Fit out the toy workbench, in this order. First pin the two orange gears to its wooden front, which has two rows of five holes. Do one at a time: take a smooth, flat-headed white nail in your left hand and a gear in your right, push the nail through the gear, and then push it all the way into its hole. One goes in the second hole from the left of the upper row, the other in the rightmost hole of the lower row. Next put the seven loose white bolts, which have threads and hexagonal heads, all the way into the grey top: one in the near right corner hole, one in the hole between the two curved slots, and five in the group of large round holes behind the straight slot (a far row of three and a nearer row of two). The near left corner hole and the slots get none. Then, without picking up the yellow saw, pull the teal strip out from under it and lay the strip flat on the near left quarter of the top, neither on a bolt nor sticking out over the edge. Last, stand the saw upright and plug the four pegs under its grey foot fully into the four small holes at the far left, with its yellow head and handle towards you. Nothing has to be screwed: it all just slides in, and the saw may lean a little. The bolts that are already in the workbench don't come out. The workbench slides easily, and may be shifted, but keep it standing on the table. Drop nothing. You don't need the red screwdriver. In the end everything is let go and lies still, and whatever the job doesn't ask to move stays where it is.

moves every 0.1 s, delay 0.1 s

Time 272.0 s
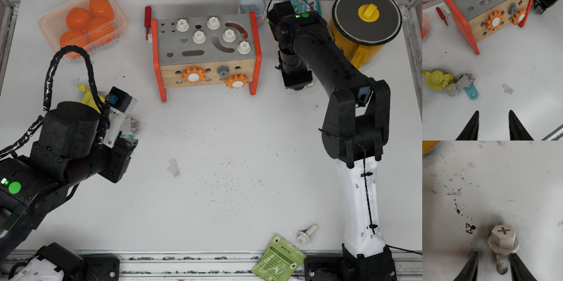C570 R562721363528596505511502401035 L463667306534578552585498448032

R503499493
R502499494
R502499494
R502499494
R502499494
R502499494
R502499494
R502499494
R502499494
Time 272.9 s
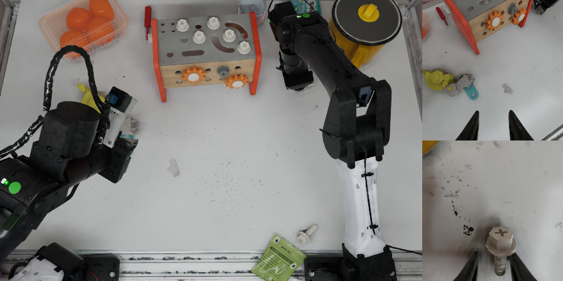C570 R562721363528596504510501401035 L463667306534578552585498448032

R502499495
R501498497
R501498499
hold
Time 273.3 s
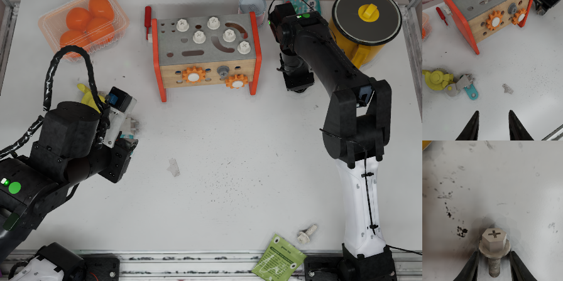C570 R563721361528596502510499400035 L463667306534578552585498448032

hold
R500498501
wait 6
R500499501501500500464
R500499501501500500464
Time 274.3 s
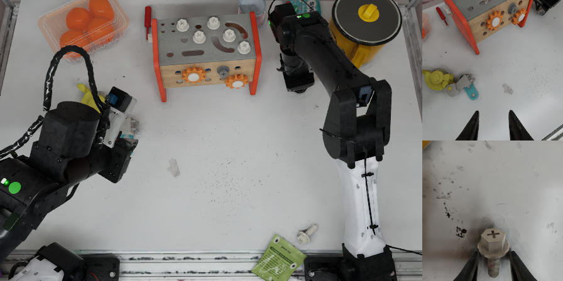C570 R563721361528596502510499400015 L463667306534578552585498448032

R499499501501500501485
R498498504502500501490
R498499504502500501490
R498498504502500501490
R498499504
R498499504
R498486504
R498473504
R489464487502498501490
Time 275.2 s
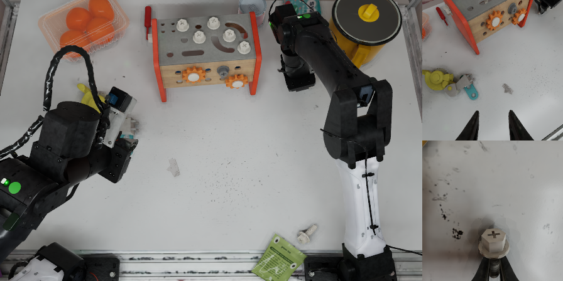C570 R564720360529596499510497401011 L463667306534578552585498448032

R480458472503497501490
R471469450502496501490
R460482441503495501490
R460502449503497501490
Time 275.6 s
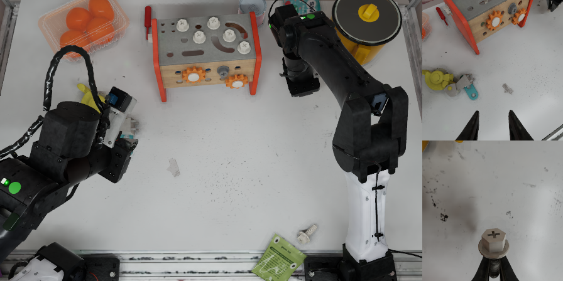C570 R559709345530596499513495401011 L463667306534578552585498448032

R466515463504499501490
R477522486506501502490
R485524498506502503490
R489515508506502503490
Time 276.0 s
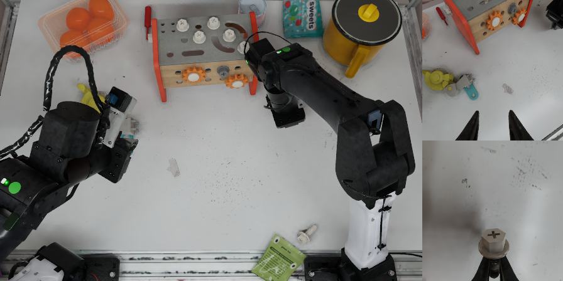C570 R552715332531595498514494401011 L463667306534578552585498448032

R489506511506501503490
R490502510505500503490
R491502507503499502490
R492502506503499502490
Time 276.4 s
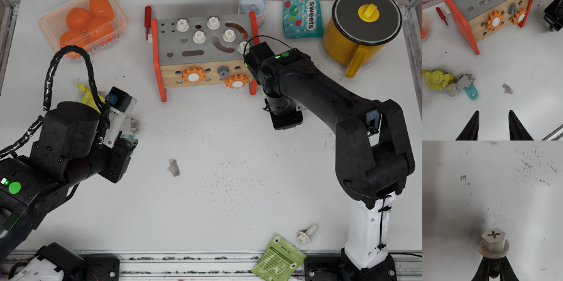C570 R552716334530595501512497401011 L463667306534578552585498448032

R492502505
R492502504
R493502504
R493501503
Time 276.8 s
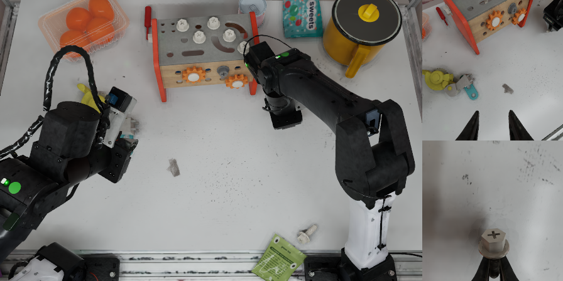C570 R551716334530595502512498401011 L463667306534578552585498448032

R493501504
R493501504
R493501503
R493501503
R493501504
R492501504
R492505504
R492508504
R493511504
R493513503
R493512504
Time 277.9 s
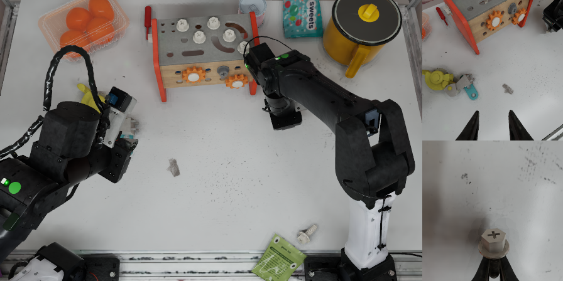C570 R551718334530596502512499401011 L463667306534578552585498448032

R493509504
R493508504
R493508503
R493507502
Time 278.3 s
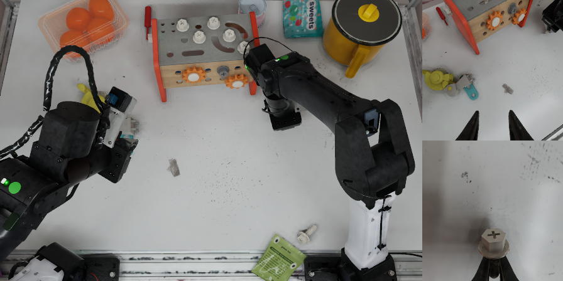C570 R551718335529596503512500401011 L463667306534578552585498448032

R494507502
R494507502
R494507502
R494507502
R493507502
R494507502
R494507501
R494507501
R494507501
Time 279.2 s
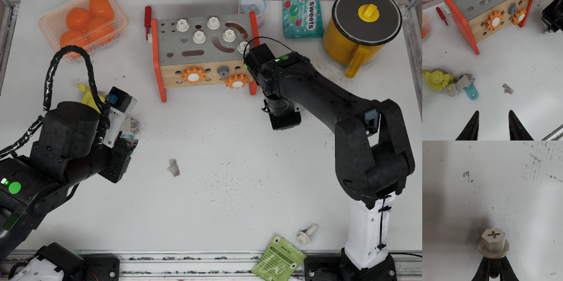C570 R551718335529596504512500401011 L463667306534578552585498448032

R494507501
R494507501
R494507501
R494507501
R495507500
R496505501
R498502501
hold
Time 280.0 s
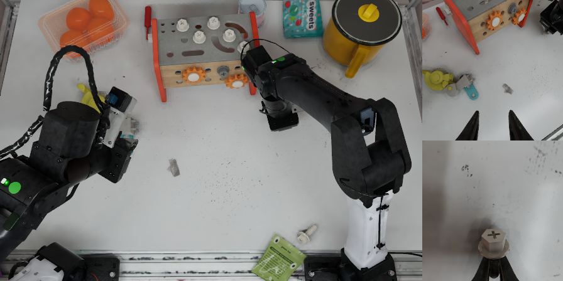C570 R550720335529596504513500401011 L463667306534578552585498448032

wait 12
R500500501500500500523
R500500501500500500523
R500499501500500500518
hold
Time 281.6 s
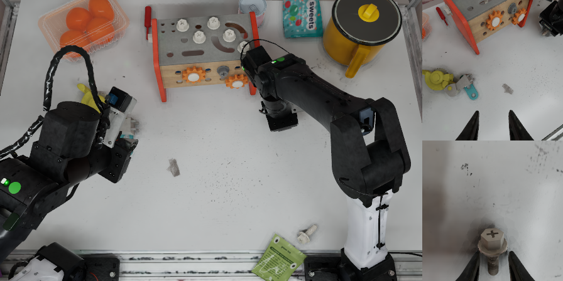C570 R550720335529596503513499401032 L463667306534578552585498448032

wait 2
R499498501
hold
R499489500
R498479499
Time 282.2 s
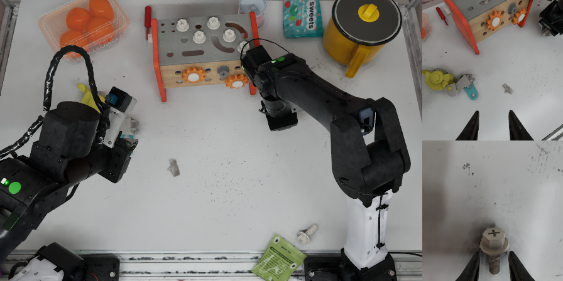C570 R550720335529596504513500401032 L463667306534578552585498448032

R499462499496500507500
R502449497492500514500
R512448496488501529507
R523451495486501541507
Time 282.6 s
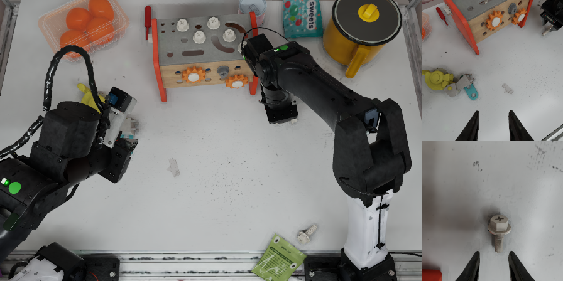C570 R548711338517599500512497401035 L463667306534578552585498448032

R527465493490499549508
R519477493496497552505
R500493491500494540500
R488504493503492528500
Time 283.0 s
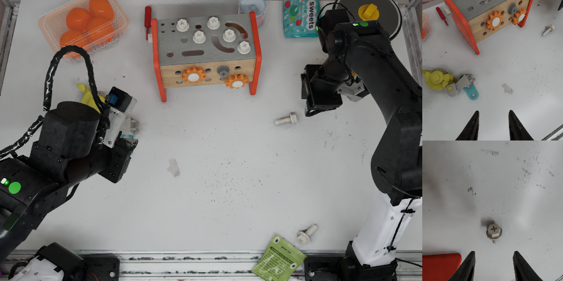C570 R562705336474596491505492400043 L463667306534578552585498448032

R481502498505492517500
R486497501506494510500
R492493503505496506500
R495494501504497504500
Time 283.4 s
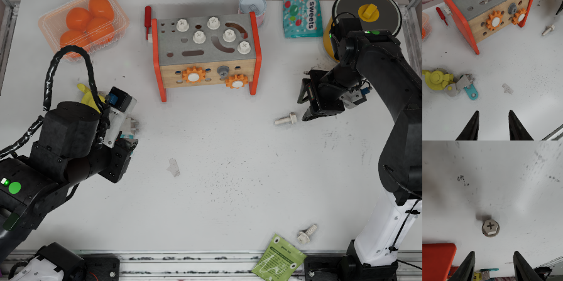C570 R558706336463593492511496401043 L463667306534578552585498448032

R497494499503498503500
R497494499503498503500
R498494499503498502500
R498494499503498502500
R498494499503498502500
R498495499503499502500
R498494498502499502500
R498494498502499502500
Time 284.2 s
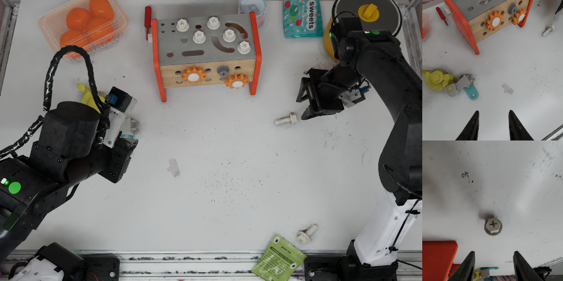C570 R557706337462592493512497401043 L463667306534578552585498448032

R498494498502499502500
R498494498502499502500
R498497498502499502500
R498500498502499502500
R498503498502499502500
R497505498
R497506499
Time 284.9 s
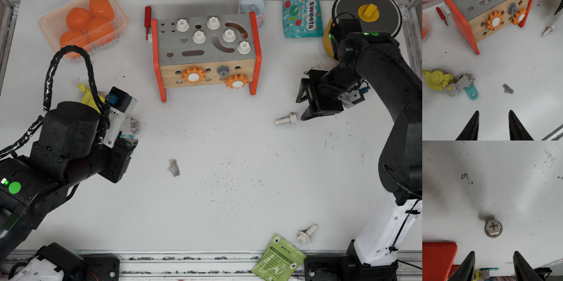C570 R557708337462592493512497401043 L463667306534578552585498448032

R497507499
R497508499
R497509499
R497510498
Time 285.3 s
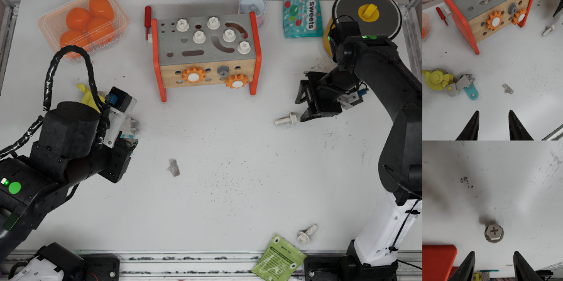C570 R557710337462592494512498401043 L463667306534578552585498448032

R497511498
R497513497
R496513498
R496512498
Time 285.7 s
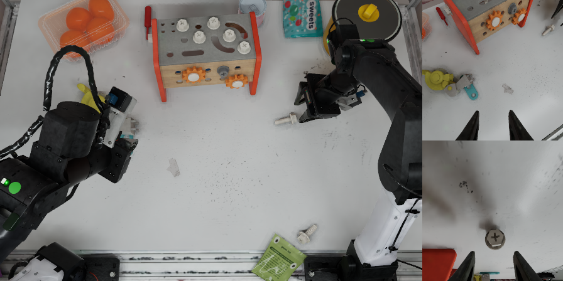C570 R557712337462592494512499401043 L463667306534578552585498448032

R497511498
R497510497
R497510497
R497509497
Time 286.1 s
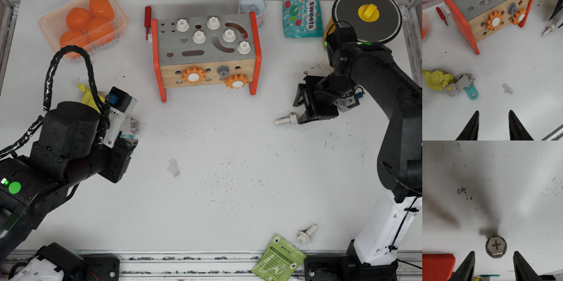C570 R557715337462592495512499401043 L463667306534578552585498448032

R497509497
R497508497
R497508496
R497507496
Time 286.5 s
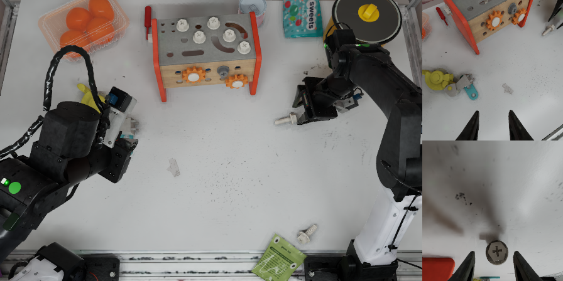C570 R557716337462592495512499401043 L463667306534578552585498448032

R497507496
R497507496
R497507496
R497506495
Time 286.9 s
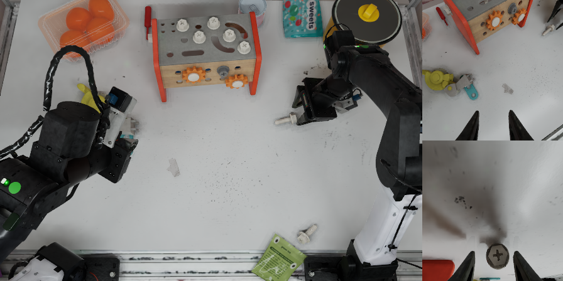C570 R557717337462592495512499401043 L463667306534578552585498448032

R497505496
R497504496
R497504496
R497503496
R497503496
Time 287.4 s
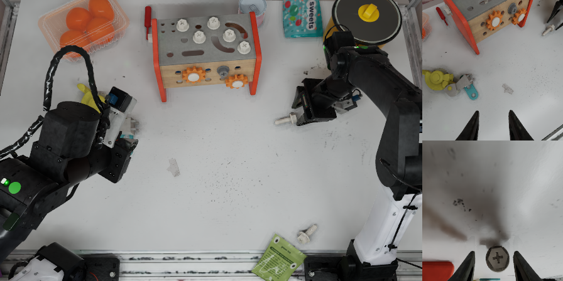C570 R557718337462592495512499401043 L463667306534578552585498448032

R497503496
R498502497
R498502496
R498502497
R498502497
R498502497
R498502497
R498502497
R498502497
R499501498
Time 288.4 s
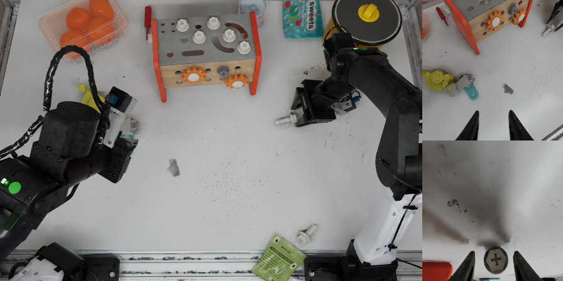C570 R556718337461592494512499401043 L463667306534578552585498448032

hold
hold
hold
R500500500500500500460
R500500500500500500460
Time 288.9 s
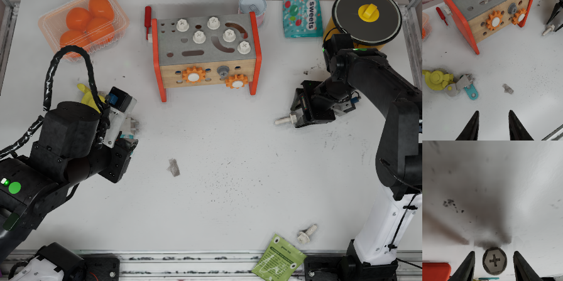C570 R556719336461592494512499401023 L463667306534578552585498448032

R500500500500500500477
R500500500500500500478
R500500500500500500478
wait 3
R500485500
R499470500501499500490
R489451504512486495490
R478435510524472490490
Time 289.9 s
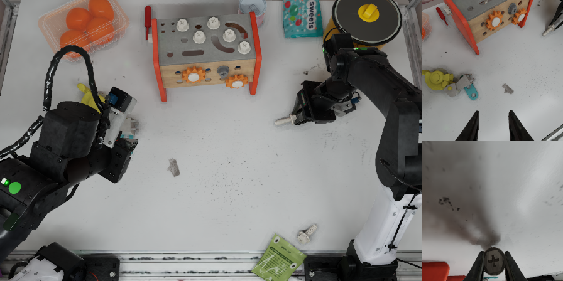C570 R556716336462592492515498401022 L463667306534578552585498448032

R467426514533461486490
R463425518537457485490
R466434521537459484490
R469441522535462483490
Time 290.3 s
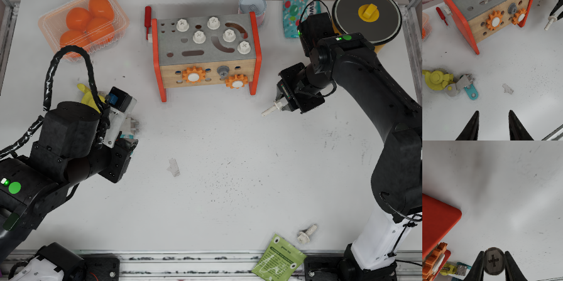C570 R541697339472595509555524420022 L463667306534578552585498448032

R471445523534466483490
R471444525534469484490
R473444526534473486490
R474443527534475488490
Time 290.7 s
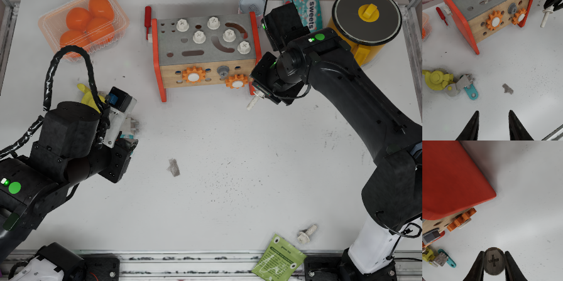C570 R529688342480595523583529452022 L463667306534578552585498448032

R475443528532479490490
R475443529532481491490
R476445529530484492490
R477450527529486493490
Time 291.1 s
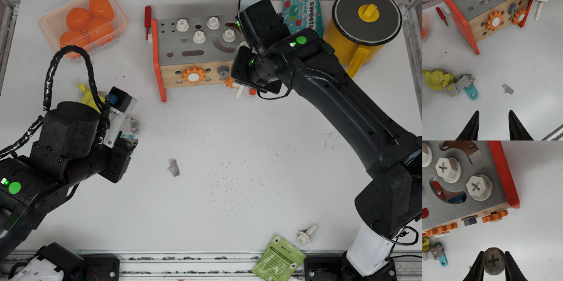C570 R520679347482590540594527480022 L463667306534578552585498448032

R479454526527489494490
R479457526525490494490
R480458527524492495490
R479459528524493495490
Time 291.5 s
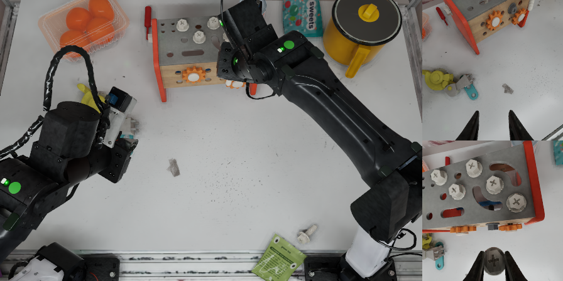C570 R513671350482583552598522498022 L463667306534578552585498448032

R481465526522494495490
R481467525521495495490
R482467525521495496490
R482465525521496497490
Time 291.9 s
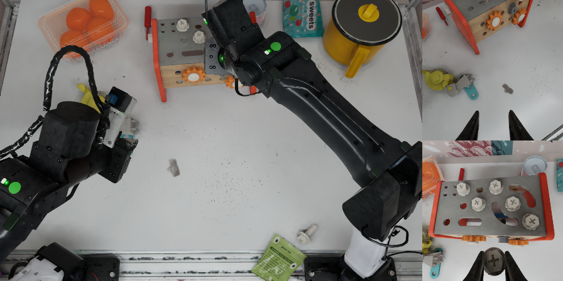C570 R507668354483577561599514510022 L463667306534578552585498448032

R483466526521497497490
R483466526521498498490
R485469526521499498490
R486471526520499498490
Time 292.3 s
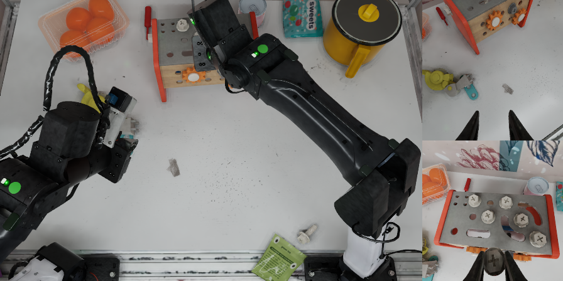C570 R503665359484571569598506517022 L463667306534578552585498448032

R490474527518501500490
R492478528516502501490
R494480527513502502490
R495480527511503504490
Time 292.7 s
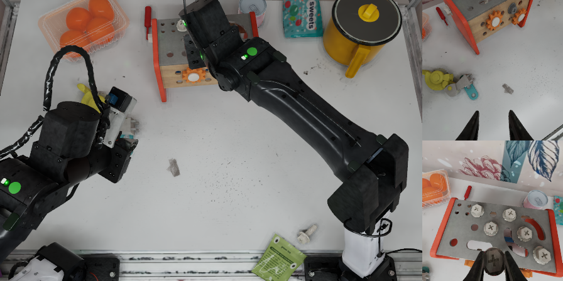C570 R500667363485566573598499520022 L463667306534578552585498448032

R496479526510503505490
R498479526510503505490
R499478521509503505490
R501477518509503505490
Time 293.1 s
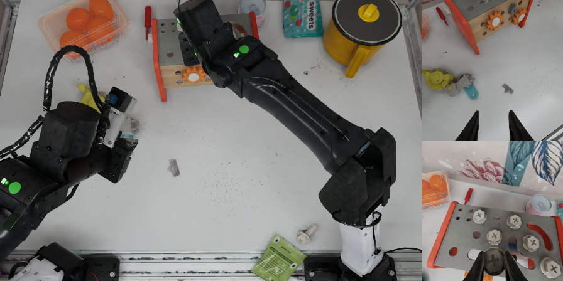C570 R498668366485565574598499521022 L463667306534578552585498448032

R502475516509504505490
R502474515509504506490
R503475514508504506490
R503475514508504505490
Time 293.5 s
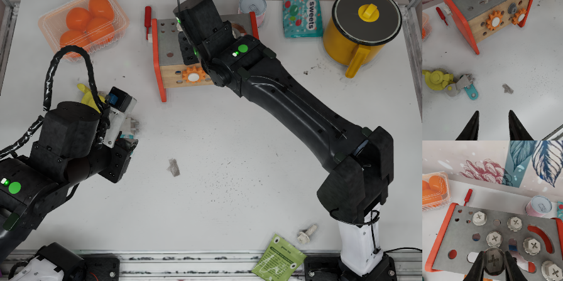C570 R498668367485565575598499521022 L463667306534578552585498448032

R503475514508504505490
R503476514508504505490
R503476514508504505490
R503477514508504505490
R503477514508504505490
R503477514508504505490
R503477514508504505490
R503477514508504505490
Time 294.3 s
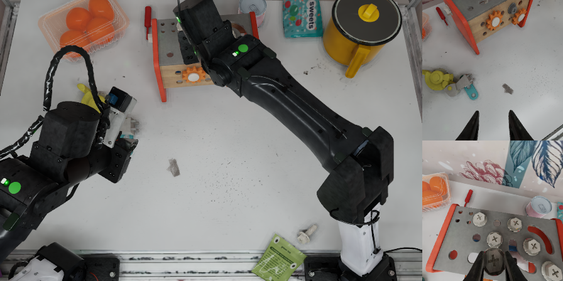C570 R498667367484564575598499521022 L463667306534578552585498448032

R503479512507503505490
R502484509505502504490
R501491504503501502490
R500494501
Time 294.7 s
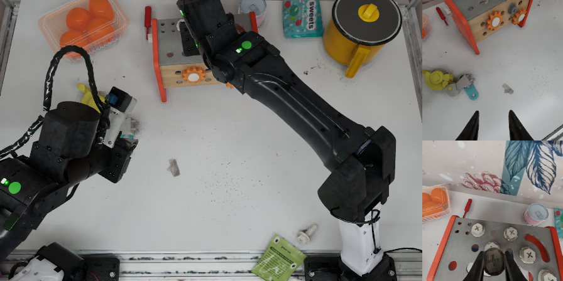C570 R499664370484560579598501519022 L463667306534578552585498448032

R500494500
R500495500
R500495500
R500495499
R500495499
R500495500
R500495500
R500495500
R500495499
R500496499
R500496499
R500496499
R499497510
R497498521
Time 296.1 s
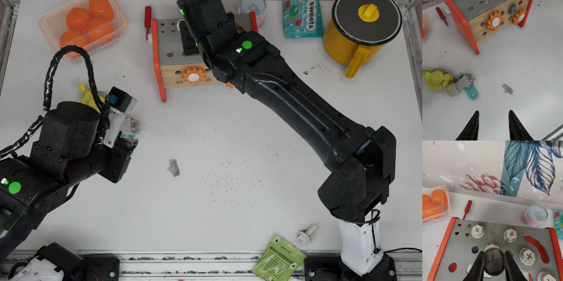C570 R498663371484559579598501519022 L463667306534578552585498448032

R497501528500501501490
R498510528
R498520517496499498490
R497524508495498497490
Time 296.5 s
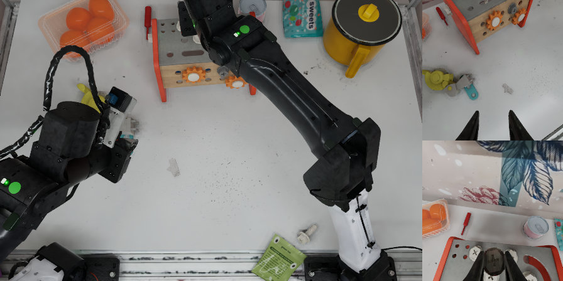C570 R498661382485555582599503515022 L463667306534578552585498448032

R497523500495498497490
R496518500496497498490
R497513499497498499490
R497510498498498499490
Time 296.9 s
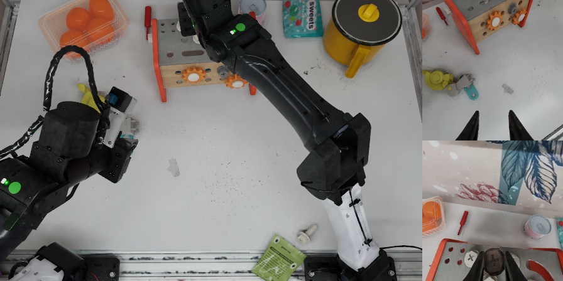C570 R497665383486557581599502516022 L463667306534578552585498448032

R498508498
R498507498
R498508498
R498508498
R498508498
R498508498
R498508498
R498508498
R498508498
R498508498
R498508498
R498508498
R498508498
R499506498
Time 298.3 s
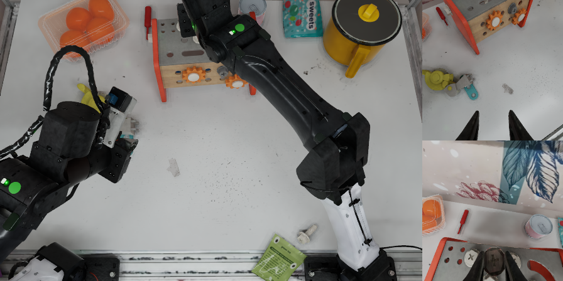C570 R497667383485558580599502517022 L463667306534578552585498448032

R499503499
hold
hold
hold
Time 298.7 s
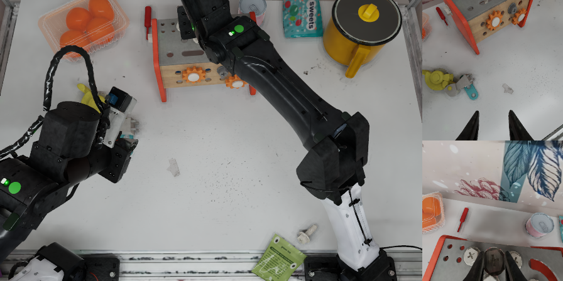C570 R497667382485558580598502517022 L463667306534578552585498448032

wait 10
R500503500499500501490
R499506501
R499509501498501501490
R499511501
R499513501497503502490
R499513501496505505490
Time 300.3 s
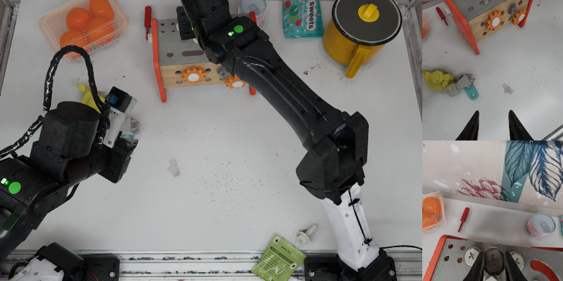C570 R497669383485559579598502517022 L463667306534578552585498448032

R500512501498501499490
R500510501499496493490
R500508501499498496490
R500509500498502502490
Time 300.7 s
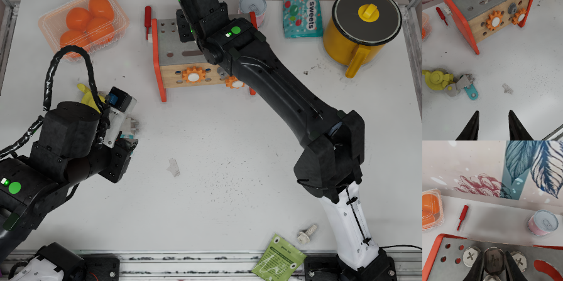C570 R496671383485560579598500518022 L463667306534578552585498448032

R500509501498502501490
R500510501498500499490
R500509500
R500507500
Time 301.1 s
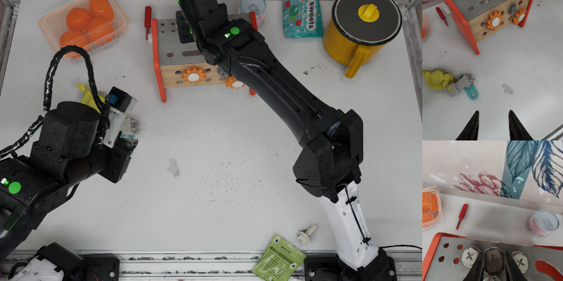C570 R496673383486561578598501518022 L463667306534579552585498448032

R501504500
R501504500
R501504500
R501504500
R501504500
R501504500
R501504500
R501503500
R501503500
R501502500
R501502500
R501502500
R501502500
R501502500
R501502500
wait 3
R502506499502501501490
R502511498504501503490
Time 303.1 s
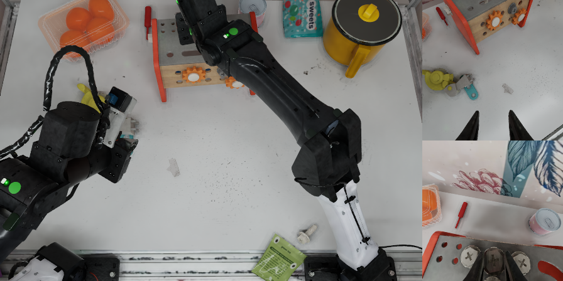C570 R496675383486561578598500518022 L463667306534579552585498448032

R502513498504501503490
R500497500506501504490
R501496498503500503490
R501499498
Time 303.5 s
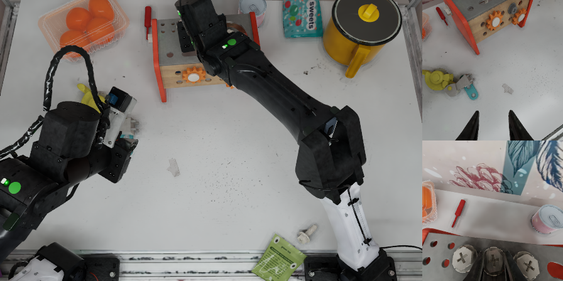C570 R496681383486559579598501517022 L463667306534579552585498448032

R501499498501500501514
R501499498500500501510
R501500498500500501509
R501499498
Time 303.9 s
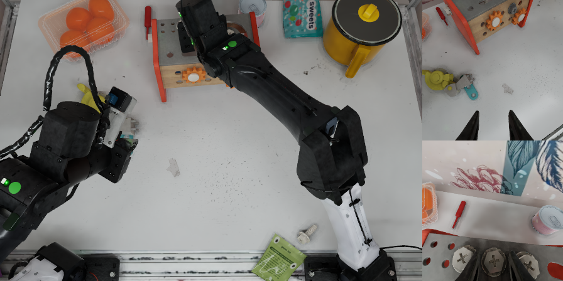C570 R496681383485559580598501517032 L463667306534579552585498448032

R501499498
R501497498
R501497498
R501496499
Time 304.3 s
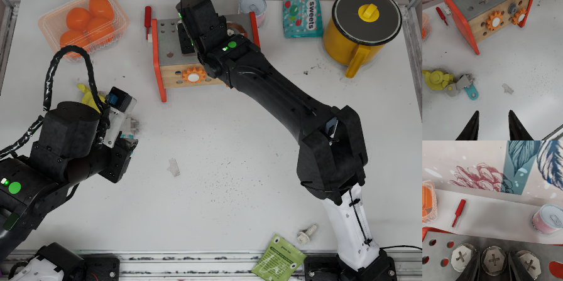C570 R496682383485559579598501518032 L463667306534579552585498448032

R501494499
R501482496
R502471492
R510464475495493489505
R518458459489486477505
